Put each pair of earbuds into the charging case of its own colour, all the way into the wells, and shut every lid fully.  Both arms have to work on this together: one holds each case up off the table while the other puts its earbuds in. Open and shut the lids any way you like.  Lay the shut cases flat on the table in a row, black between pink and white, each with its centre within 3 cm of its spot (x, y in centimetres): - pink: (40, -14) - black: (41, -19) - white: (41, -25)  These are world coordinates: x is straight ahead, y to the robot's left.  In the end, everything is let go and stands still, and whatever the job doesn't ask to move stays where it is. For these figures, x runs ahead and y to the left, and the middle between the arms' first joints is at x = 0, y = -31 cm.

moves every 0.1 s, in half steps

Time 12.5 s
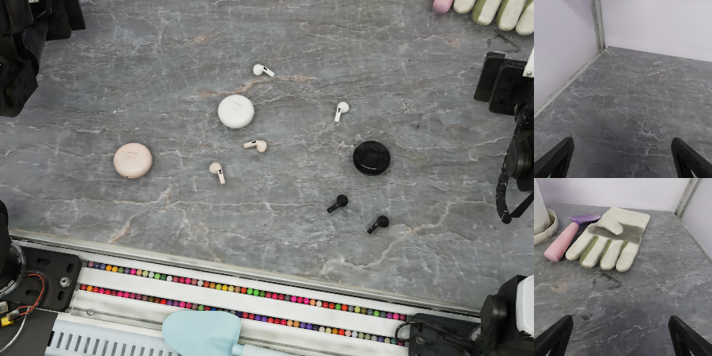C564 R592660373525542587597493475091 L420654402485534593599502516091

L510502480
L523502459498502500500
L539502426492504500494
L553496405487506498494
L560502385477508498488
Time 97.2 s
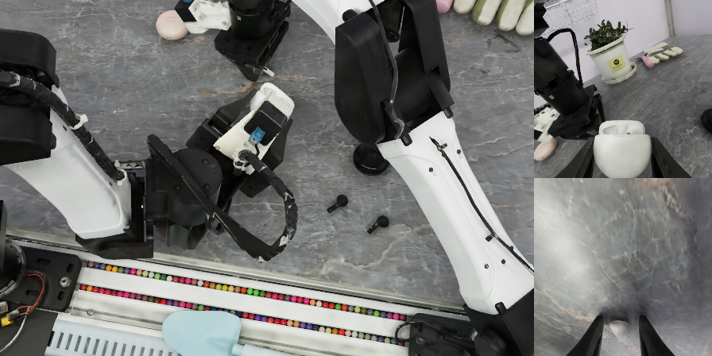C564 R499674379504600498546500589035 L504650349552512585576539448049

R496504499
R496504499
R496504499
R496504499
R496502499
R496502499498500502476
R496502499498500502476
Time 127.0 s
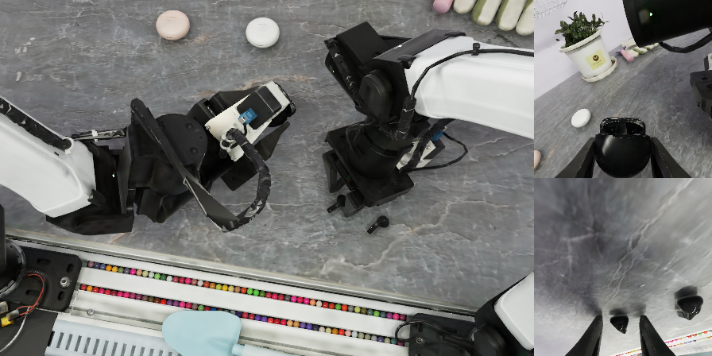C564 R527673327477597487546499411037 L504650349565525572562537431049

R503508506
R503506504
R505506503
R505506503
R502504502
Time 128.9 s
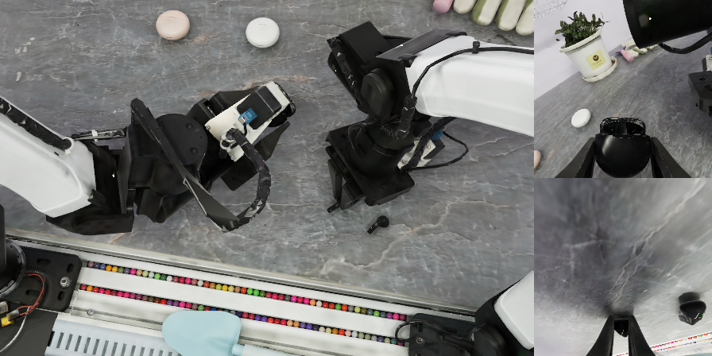C564 R527673327477596487547499411015 L504650349565525572562537431049

R494418522511492502500
R487384537520484510500
R480360557534472518500
R480352567543464520500
R476364576546456520500
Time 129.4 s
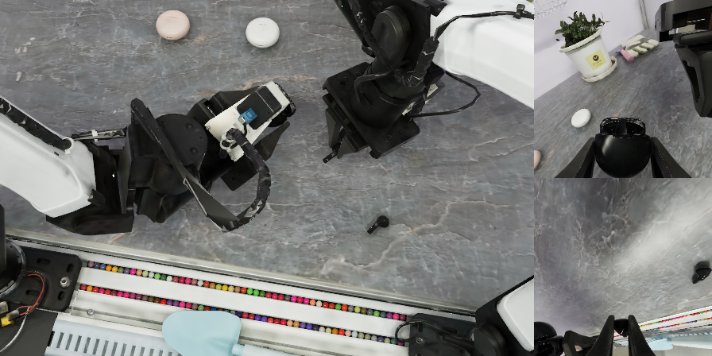C564 R524656337472596498554515417015 L504650349565525572562537431049

R470374581547452522500
R465394584544454520500
R458412589541458521500
R446460571532464516500
R441492554527470515500
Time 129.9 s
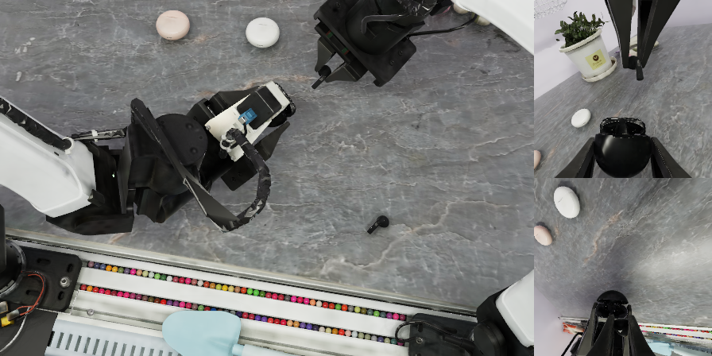C564 R519641355461591514570539440015 L504650349565525572562537431049

R442510529521480514500
R444514515517488513500
R448510504510492512500
R454504505508494511500
R467494508508498511500
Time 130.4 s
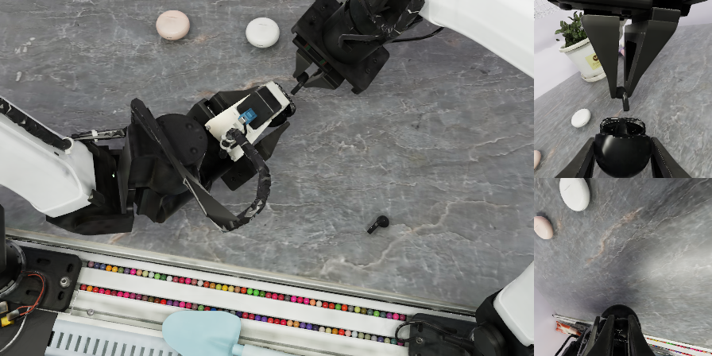C564 R513646357459590516573543447015 L504650349565525572562537431049

R475488507508500509500
R480484504506500509500
R480482504505500507500
R482482501503500507500
R482482501503500507500
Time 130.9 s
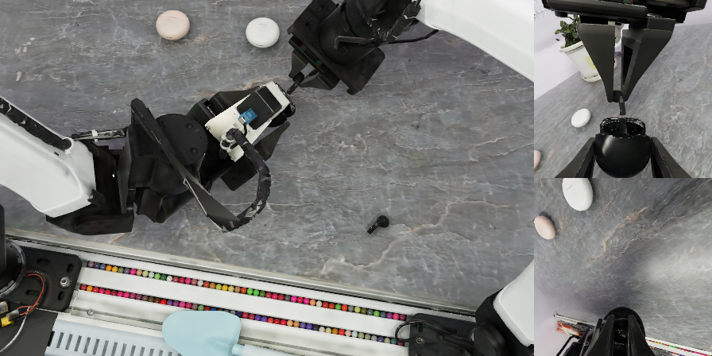C564 R512647357458589517573544447015 L504650349565525572562538431049

R484484503503500507500
R489484504505498505500
R493486503503498506500
R494488501
R496488501
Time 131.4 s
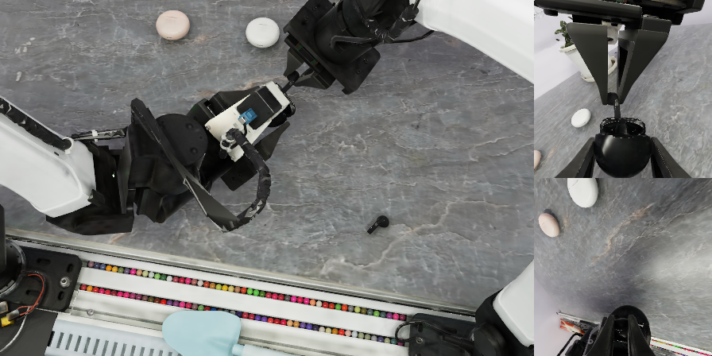C564 R510646357456588517572546448015 L504650349565525572562538431049

R498490502
R500490502
R501490504
R500492502
R500494502
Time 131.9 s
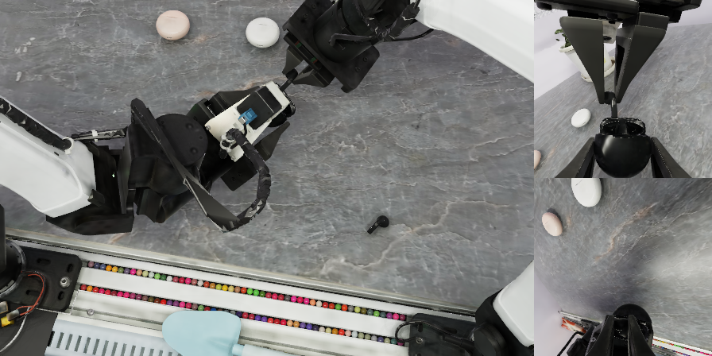C564 R510645357455588517572547448015 L504650349565525572562538431049

R502496500
hold
hold
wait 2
R494506499503500506500
R487512498507500513500
